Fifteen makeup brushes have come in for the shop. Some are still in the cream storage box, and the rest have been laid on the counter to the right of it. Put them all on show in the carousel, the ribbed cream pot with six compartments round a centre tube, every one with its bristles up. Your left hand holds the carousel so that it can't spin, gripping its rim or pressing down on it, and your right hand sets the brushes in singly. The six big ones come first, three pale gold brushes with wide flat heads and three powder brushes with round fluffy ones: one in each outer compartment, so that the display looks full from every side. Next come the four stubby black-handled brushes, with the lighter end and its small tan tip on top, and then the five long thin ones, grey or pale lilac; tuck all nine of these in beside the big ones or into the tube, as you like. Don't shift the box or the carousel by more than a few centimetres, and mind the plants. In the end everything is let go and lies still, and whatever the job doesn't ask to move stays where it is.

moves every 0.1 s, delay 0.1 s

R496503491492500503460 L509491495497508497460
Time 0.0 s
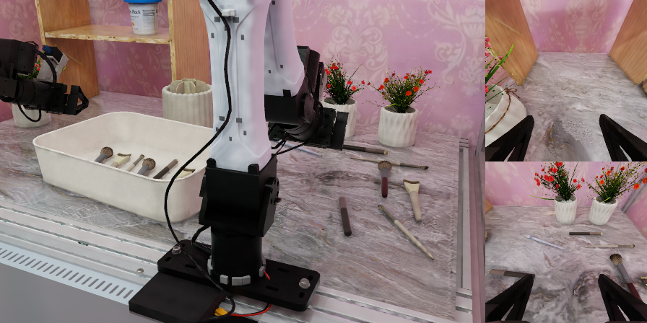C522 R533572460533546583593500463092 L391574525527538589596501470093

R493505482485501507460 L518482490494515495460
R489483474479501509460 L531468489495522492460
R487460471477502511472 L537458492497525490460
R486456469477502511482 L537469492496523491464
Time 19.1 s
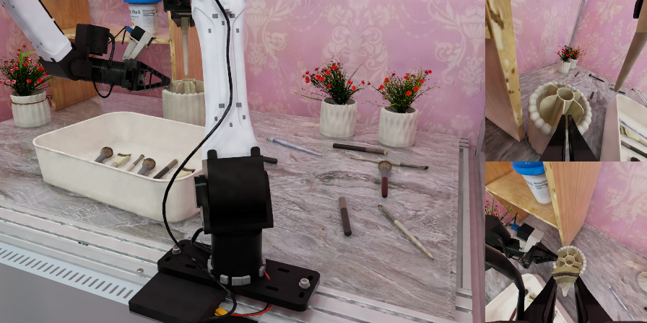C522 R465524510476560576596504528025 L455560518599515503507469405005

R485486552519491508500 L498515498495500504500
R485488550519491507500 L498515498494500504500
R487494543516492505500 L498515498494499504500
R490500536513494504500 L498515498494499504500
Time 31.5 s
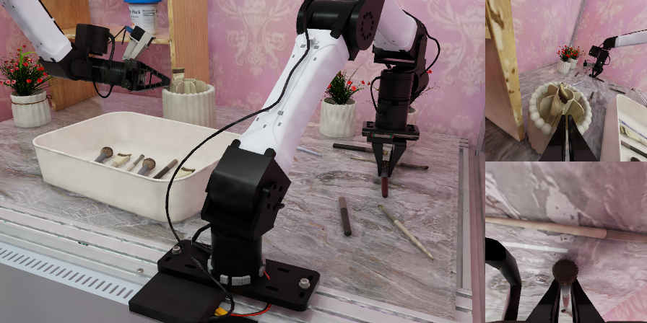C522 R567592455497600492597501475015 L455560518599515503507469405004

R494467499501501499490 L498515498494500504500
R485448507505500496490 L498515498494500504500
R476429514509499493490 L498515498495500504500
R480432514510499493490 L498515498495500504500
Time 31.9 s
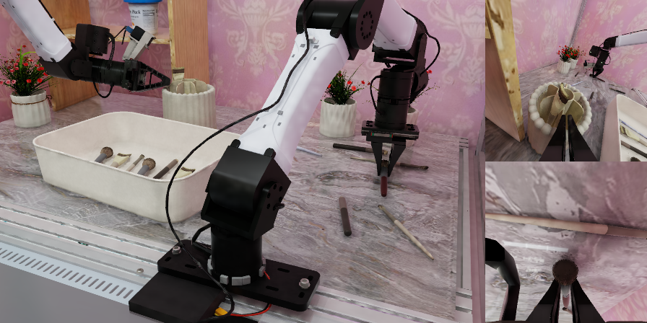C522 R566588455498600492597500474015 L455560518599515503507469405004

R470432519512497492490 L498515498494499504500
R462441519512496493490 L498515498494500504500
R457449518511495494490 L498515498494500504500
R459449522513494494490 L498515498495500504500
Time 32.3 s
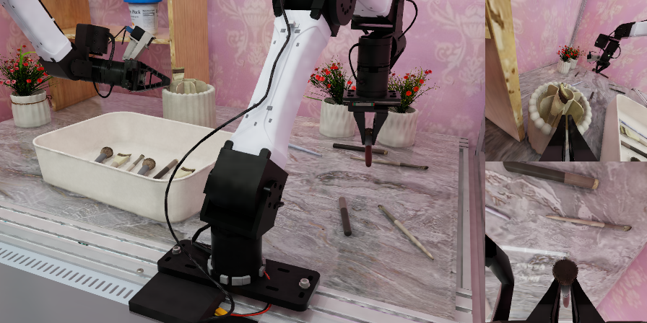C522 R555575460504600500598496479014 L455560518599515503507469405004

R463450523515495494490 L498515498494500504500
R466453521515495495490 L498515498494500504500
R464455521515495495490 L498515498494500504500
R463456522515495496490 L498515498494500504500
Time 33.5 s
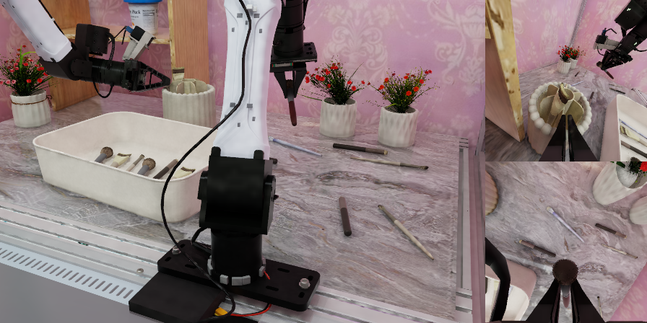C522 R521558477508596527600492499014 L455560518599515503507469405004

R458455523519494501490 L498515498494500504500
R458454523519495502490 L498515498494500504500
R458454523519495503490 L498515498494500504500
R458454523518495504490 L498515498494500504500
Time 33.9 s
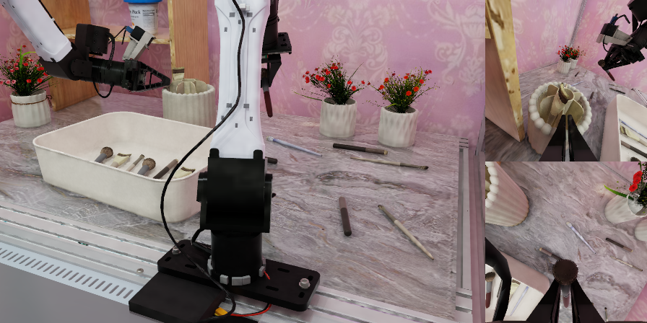C522 R506553484505593537599492506014 L455560518599515503507469405004

R458451524519495504490 L498515498494500504500
R458448525520495504490 L498515498494500504500
R457447526521495505490 L498515498494500504500
R457448526520495506490 L498515498494500504500
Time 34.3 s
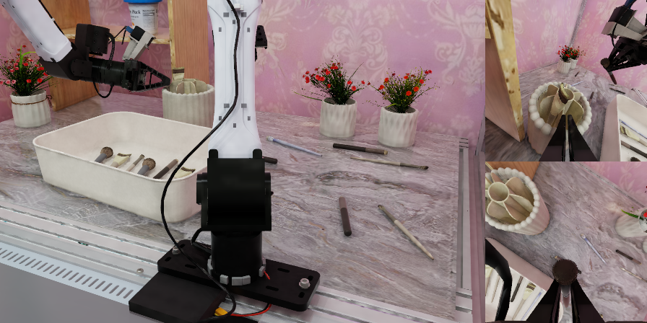C522 R495550488501590544599493511014 L455560518599515503507469405004

R457448526520495506490 L498515498494500504500
R458450526519496507490 L498515498494500504500
R469458521516497506490 L498515498494500504500
R473463519514497506490 L498515498494499504500
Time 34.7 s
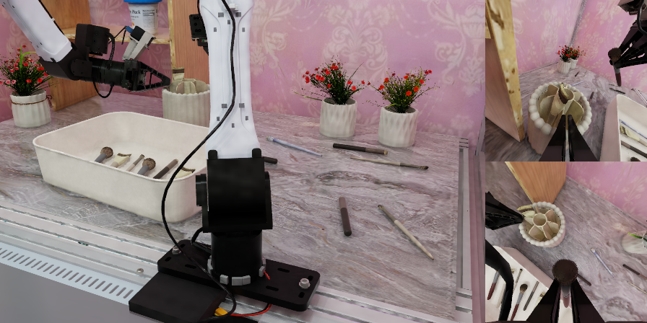C522 R482542495494583555598495517014 L455560518599515503507469405004

R476467517512498505490 L498515498494500504500
R475466517512498505490 L498515498494500504500
R474465516512497505490 L498515498495500504500
R482466513511498505490 L498515498495500504500
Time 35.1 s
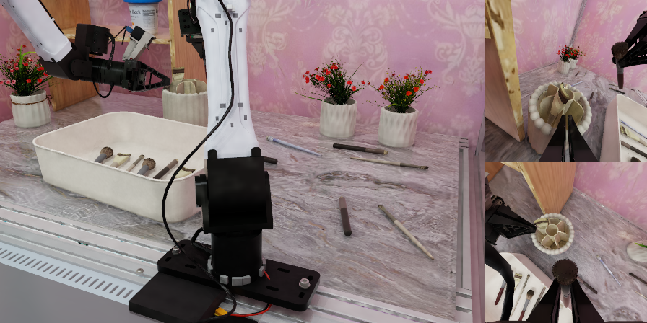C522 R476541498491581558598497519014 L455560518599515503507469405004

R485467511511499504490 L498515498494500504500
R486468510510499504490 L498515498494500504500
R484468510510498504490 L498515498494500504500
R484468511510498504490 L498515498494500504500
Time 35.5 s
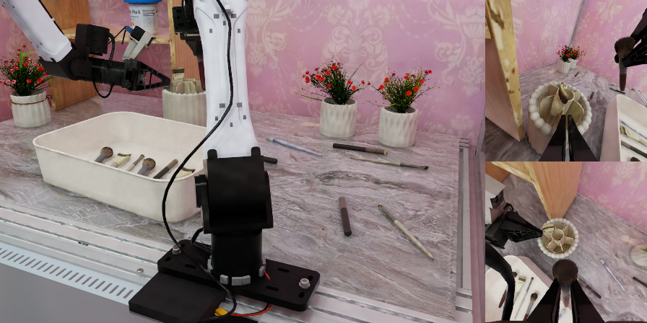C522 R474540499490580559598498519014 L455560518599515503507469405004

R485468510510498504490 L498515498494500504500
R485468510510498504490 L498515498494500504500
R486468509510498504490 L498515498494500504500
R488469508510499504490 L498515498494500504500
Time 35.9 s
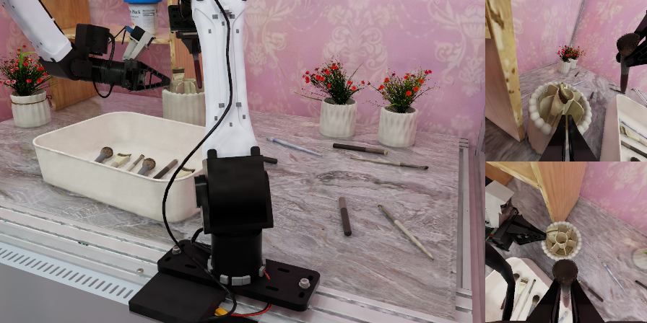C522 R472539500489579560598498520014 L455560518599515503507469405004

R490470507509499504490 L498515498494500504500
R491470506509499504490 L498515498494500504500
R492471506508499503490 L498515498494500504500
R492471506508499503490 L498515498494500504500
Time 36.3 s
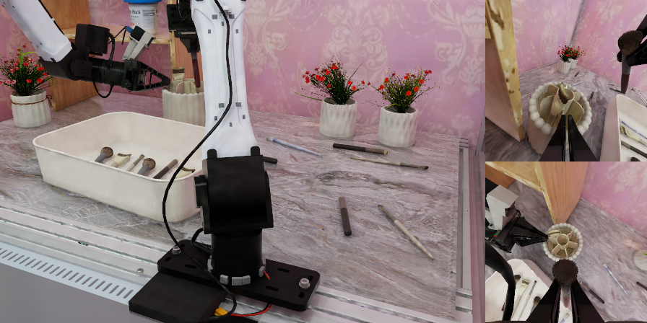C522 R471539501489578561598499520014 L455560518599515503507469405004

R493473505508499503490 L498515498494500504500
R495482502505499502490 L498515498494500504500
R498489499503500501490 L498515498494500504500
R500490498 L498515498494500504500
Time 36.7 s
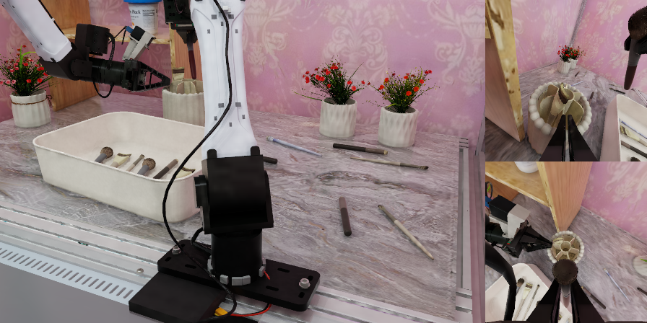C522 R469534503486575565598500521014 L455560518599515503507469405004

R501491499 L498515498494499504500
R501491498 L498515498494500504500
R501492499 L498515498495500504500
R501494499 L498515498495500504500
R501497500 L498515498494500504500
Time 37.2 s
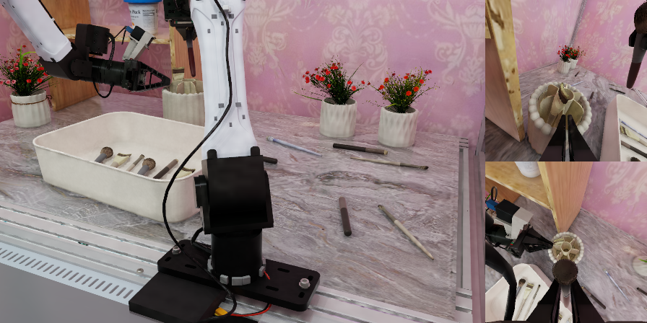C522 R469532502486574566598500521014 L455560518599515503507469405004

L498515498494500504500
L498515498494500504500
L498515498494500504500
L498515498494500504500
L498515498494500504500
R500502500 L498515498494500504500
R500502500 L498515498494500504500
R500502500 L498515498494500504500
R500502500 L498515498494500504500
R499495513506500504490 L498515498494500504500
R499488526512501508490 L498515498494500504500
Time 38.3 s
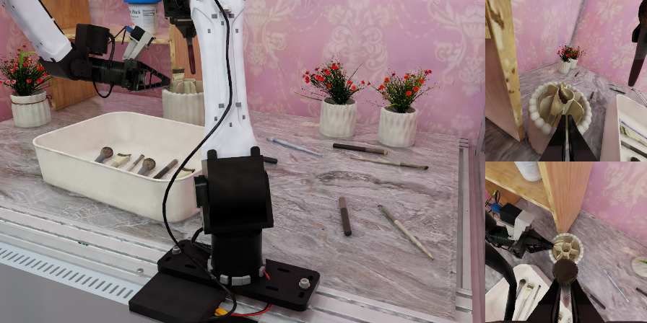C522 R469531503486573567598500521014 L455560518599515503507469405004

R501484539518502511490 L498515498494500504500
R502487546520502512490 L498515498494500504500
R505494550520503512490 L498515498494500504500
R505503552519502512490 L498515498494500504500
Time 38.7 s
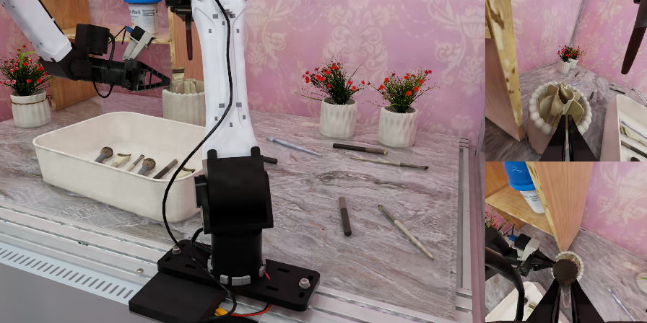C522 R468522512481557580598505520014 L455560518599515503507469405004

R504510553518501512490 L498515498494500504500
R505511552518500512490 L498515498494500504500
R505513548516500510490 L498515498494500504500
R506514543514500508490 L498515498494500504500
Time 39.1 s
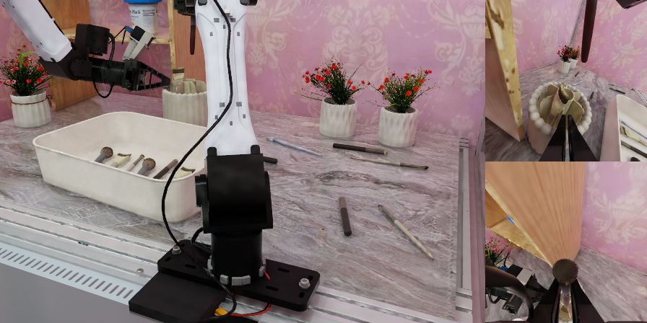C522 R470522526477539589597512519014 L455560518599515503507469405004

R503518530510499506490 L498515498494500504500
R501518520507499504490 L498515498494500504500
R500520510505499502490 L498515498494500504500
R500528504 L498515498494500504500
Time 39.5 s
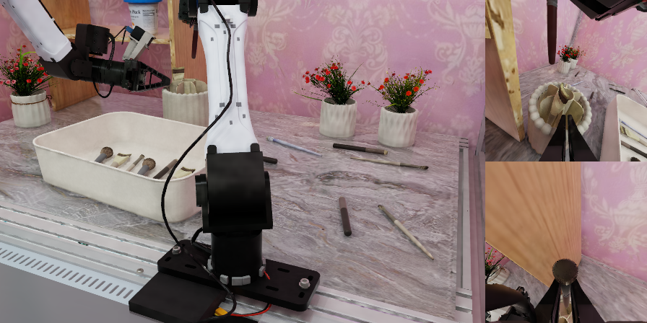C522 R470524535475527593597515521014 L455560518599515503507469405004

R499540501 L498515498494500504500
R499540500 L498515498494500504500
R499537500 L498515498494500504500
R499536500 L498515498494499504500
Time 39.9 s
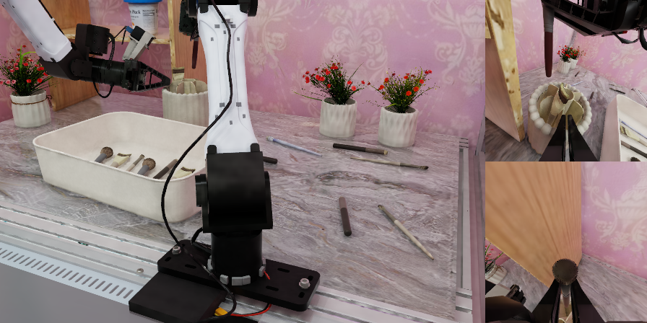C522 R470532534475528593597515521014 L455560518599515503507469405004

R499542498 L498515498494500504500
R497546497 L498515498495500504500
R497539498 L498515498495500504500
R496537499 L498515498494500504500
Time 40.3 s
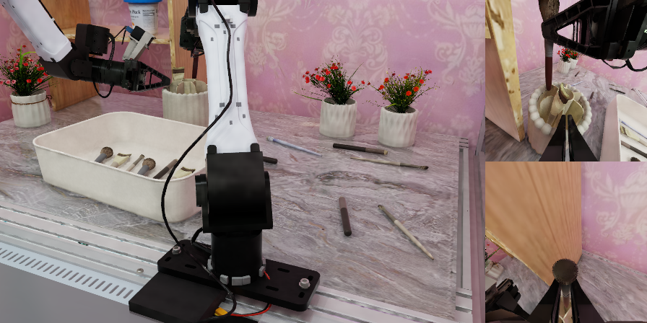C522 R470541532475528593596515521014 L455560518599515503507469405004

R497535500 L498515498494500504500
R497539499 L498515498494500504500
R498540498 L498515498494500504500
R498538498497501500490 L498515498494500504500
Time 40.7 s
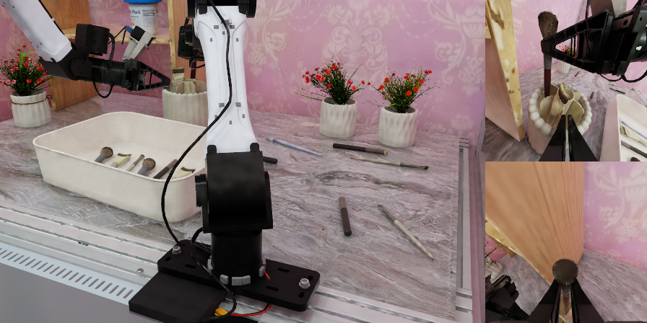C522 R469544532474526593596515522014 L455560518599515503507469405004

R499535498497501500490 L498515498494500504500
R500533498497501500490 L498515498494500504500
R500534498496501500490 L498515498494500504500
R500535498496501500490 L498515498494500504500
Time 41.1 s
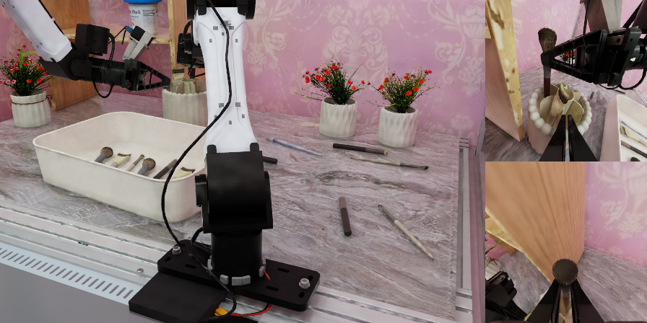C522 R468548531474525593596516522014 L455560518599515503507469405004

R500536497495501499490 L498515498494500504500
R500534497495501499490 L498515498494500504500
R500531498496501499490 L498515498494500504500
R500529498496501499490 L498515498494500504500
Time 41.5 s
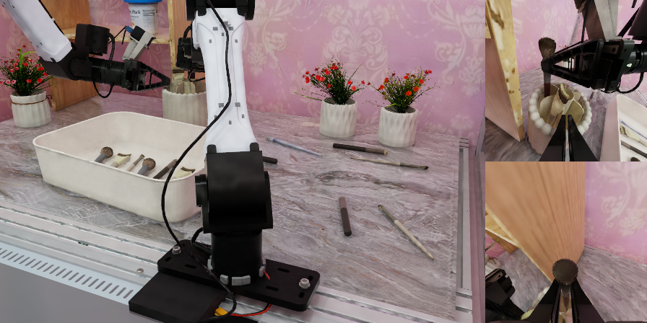C522 R468550531474526593596516522014 L455560518599515503507469405004

R501528498496501499490 L498515498494500504500
R501528498496501499490 L498515498494500504500
R501529498496501499490 L498515498494500504500
R501526498496500499490 L498515498494500504500
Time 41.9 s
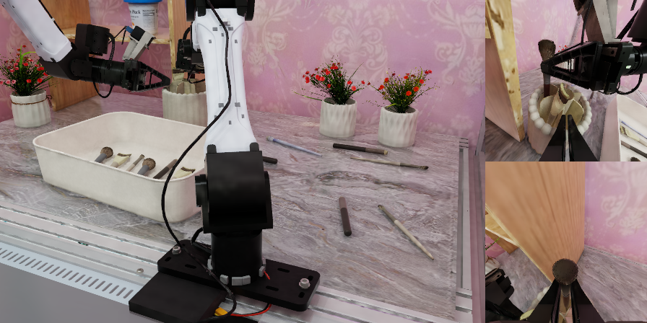C522 R468552531475526593596516522014 L455560518599515503507469405004

R500516499 L498515498494500504500
R500502500 L498515498494500504500
L498515498494500504500
L498515498494500504500
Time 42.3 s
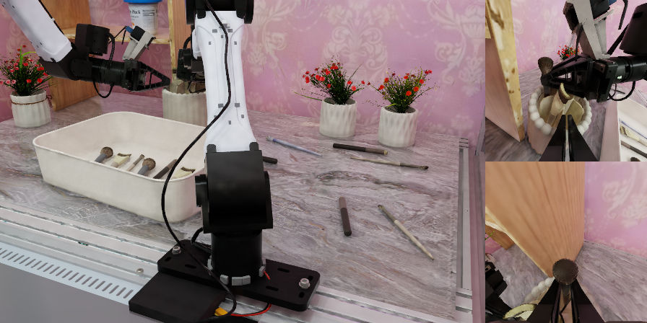C522 R468556531475529592597516521014 L455560518599515503507469405004

L498515498494500504500
L498515498494499504500
L498515498494500504500
R500501500500500500523 L498515498495500504500
R500501500500500500523 L498515498495500504500
R501501500499500500517 L498515498494500504500
L498515498494500504500
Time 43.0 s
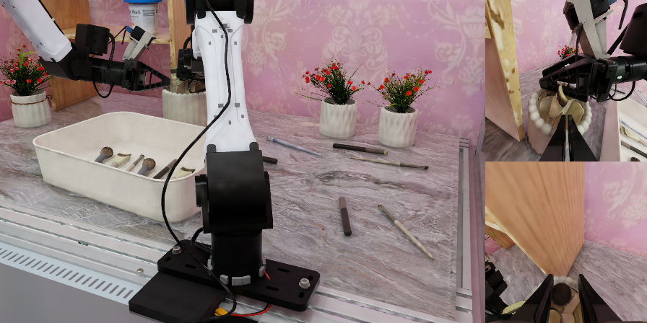C522 R468556531475529593596516521036 L455560518599515503507469405004

L498515498494499504500
L498515498495500504500
R502488495497501500500 L498515498495500504500
R503475490495501500500 L498515498494500504500
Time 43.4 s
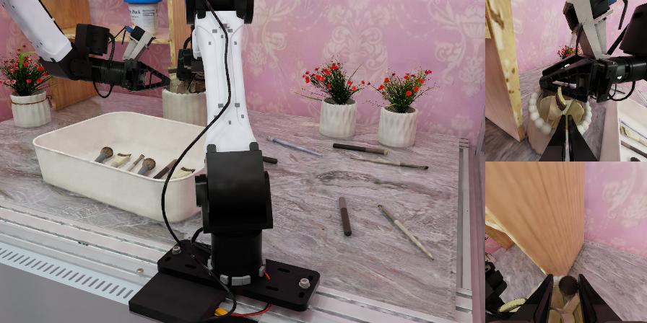C522 R468557530475530592597516521036 L455560518599515503507469405004

R502467479491502502500 L498515498494499504500
R501459470488502504500 L498515498494500504500
R497463461486503505500 L498515498495500504500
R493477454483503505500 L498515498495500504500
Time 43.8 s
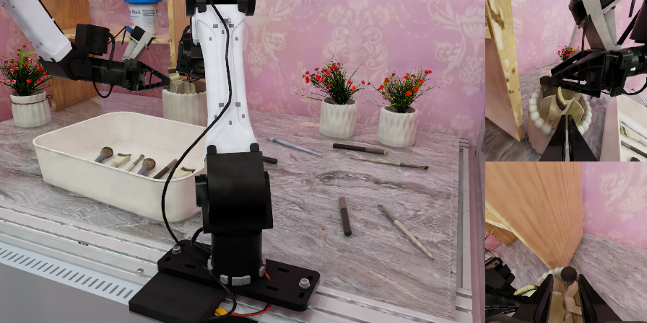C522 R469553526476538589597519518036 L455560518599515503507469405004

R489498450479503504500 L498515498494500504500
R489511449476504504500 L498515498494500504500
R491515449476505503500 L498515498494500504500
R493511449477505502500 L498515498494500504500
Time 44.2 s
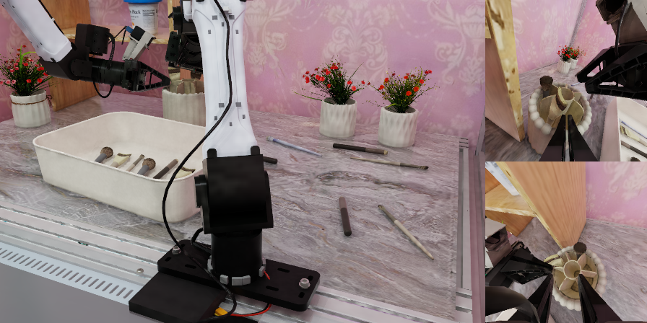C522 R464554511476557579596526510036 L455560518599515503507469405004

R493508450479505501494 L498515498494500504500
R493506450479505501494 L498515498494500504500
R493507450480505500500 L498515498494500504500
R493509450479505499500 L498515498494500504500
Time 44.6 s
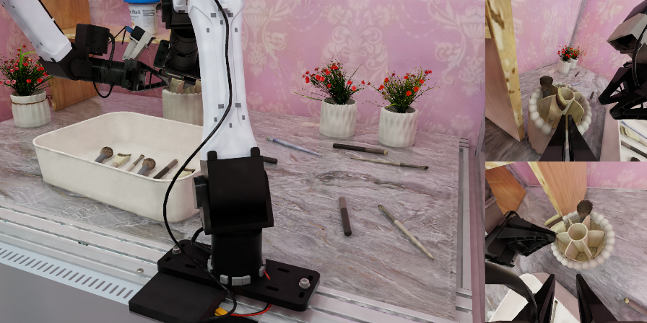C522 R461559497478573565596528501031 L455560518599515503507469405004

R493511450480505498500 L498515498495500504500
R494511451480505497500 L498515498494500504500
R494510452481505496500 L498515498494500504500
R495510452481506495500 L498515498494500504500
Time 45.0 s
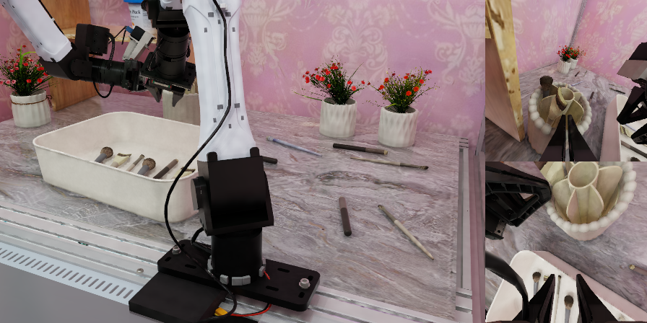C522 R457566484481585549597525493031 L455560518599515503507469405004

R495510453482505494500 L498515498494500504500
R496511454482505493500 L498515498494500504500
R496514455482505492500 L498515498494500504500
R497517456482505491500 L498515498494500504500
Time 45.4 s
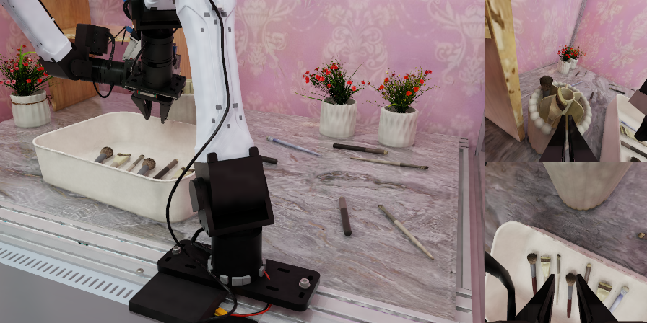C522 R453571472487593533597518487031 L455560518599515503507469405004

R497520460483504491500 L498515498494500504500
R498521466484504491500 L498515498494500504500
R500518472487504491500 L498515498494500504500
R501514479491503493500 L498515498494500504500
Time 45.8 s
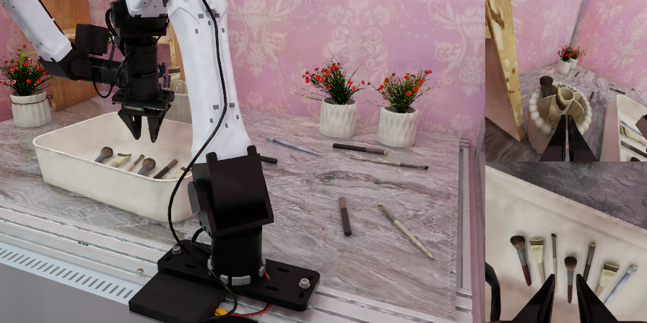C522 R450578462493598520598510483031 L455560518599515503507469405004

R501508485494502494500 L498515498494500504500
R502506489496501495500 L498515498494500504500
R502506490496501496500 L498515498494500504500
R502507490496500496500 L498515498494500504500
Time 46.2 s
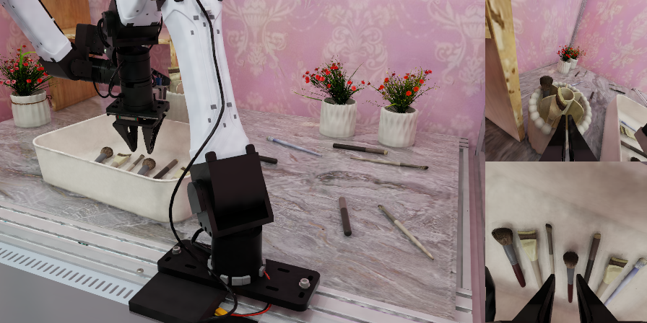C522 R449582459497599515598506482031 L455560518599515503507469405004

R503507489497500496500 L498515498494500504500
R503507489497500496500 L498515498494500504500
R504508488497500496500 L498515498494500504500
R505506491497500496500 L498515498494500504500
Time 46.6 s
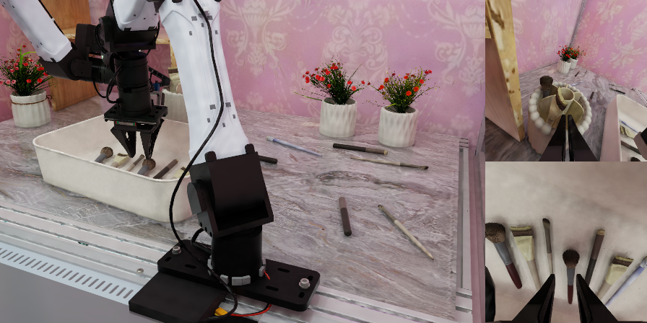C522 R448584457498599513598504482031 L455560518599515503507469405004

R505503493498500497500 L498515498494500504500
R505501494498501497500 L498515498494500504500
R505500495498501497500 L498515498494500504500
R505500495498501497500 L498515498494500504500
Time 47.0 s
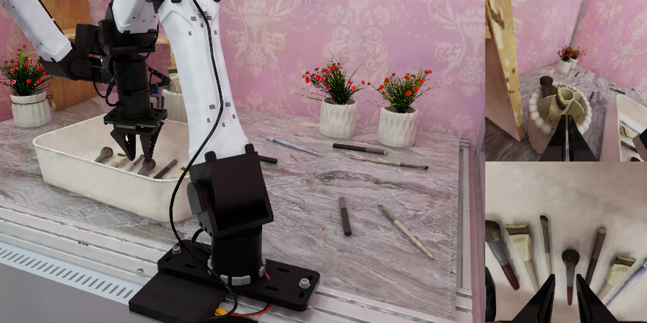C522 R448585456499599512598504482031 L455560518599515503507469405004

R505500495498500497500 L498515498494500504500
R504500496 L498515498494500504500
R503500496 L498515498494500504500
R502499496 L498515498494500504500
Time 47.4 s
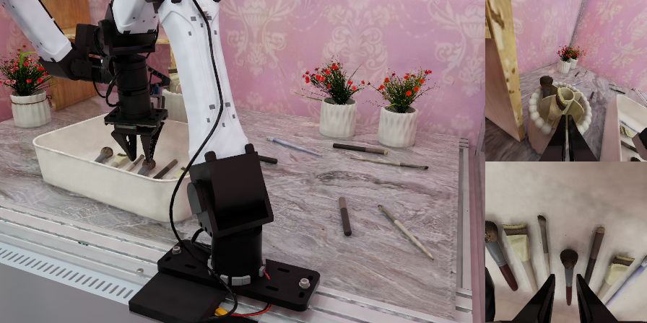C522 R449585456500599512598502482031 L455560518599515503507469405004

R501499497 L498515498494500504500
L498515498494500504500
L498515498494500504500
L498515498494500504500
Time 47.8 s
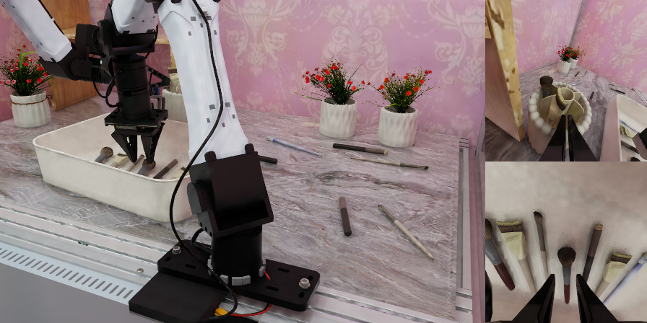C522 R450585455501599510598501482031 L455560518599515503507469405004

L498515498494500504500
L498515498494500504500
L498515498494500504500
L498515498494500504500
L498515498494500504500
L498515498494500504500
L498515498494500504500
R499504502501500501500 L498515498494500504500
R499509503 L498515498494500504500
R500515502 L498515498494500504500
R501520501 L498515498494500504500
R502522499 L498515498494500504500
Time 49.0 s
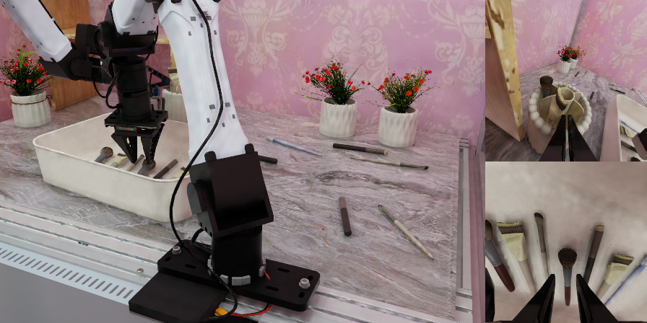C522 R449586455501599511598501482030 L455560518599515503507469405004

R502520500 L498515498494500504500
R502514501 L498515498494500504500
R501510501 L498515498494500504500
R501508501 L498515498494500504500
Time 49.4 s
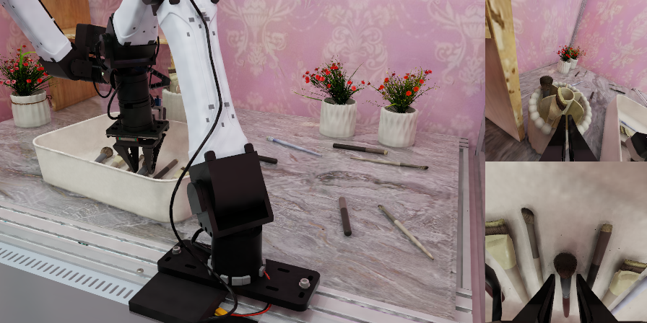C522 R450590455501599511598501482030 L455560518599515503507469405004

R502507500 L498515498494500504500
R502506500 L498515498494500504500
R502506500 L498515498494500504500
R503506499 L498515498494500504500
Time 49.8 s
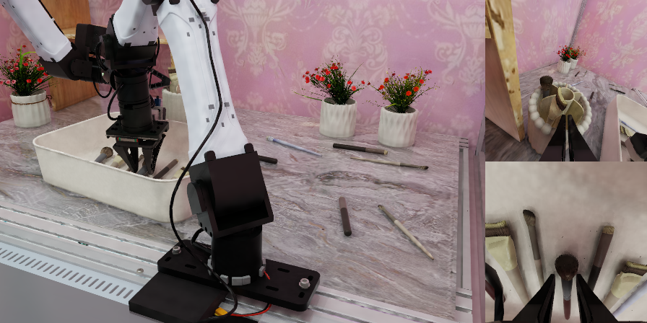C522 R449591455501599511598502482030 L455560518599515503507469405004

R502506499 L498515498494500504500
R501505498499499499477 L498515498494500504500
R501505498499499499477 L498515498494500504500
R500504498499499500490 L498515498494500504500
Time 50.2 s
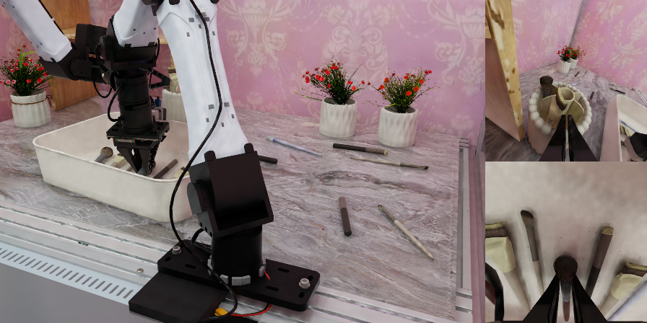C522 R450591455501599512598501482016 L455560518599515503507469405004

R500504498499499500495 L498515498494500504500
R500504498499499500495 L498515498495500504500
R500504498499499500495 L498515498494500504500
R501486498499497501490 L498515498494500504500
R503468499500495501490 L498515498494500504500
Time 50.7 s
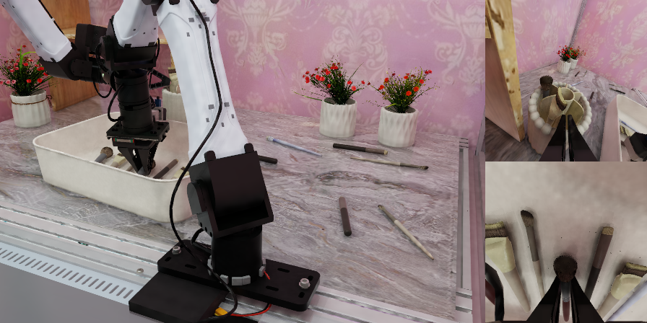C522 R450591455501599512598501482014 L455560518599515503507469405004

R505447509506491503490 L498515498494500504500
R507426521512488506490 L498515498494500504500
R503431524514491507490 L498515498494500504500
R505428533517490507490 L498515498494500504500
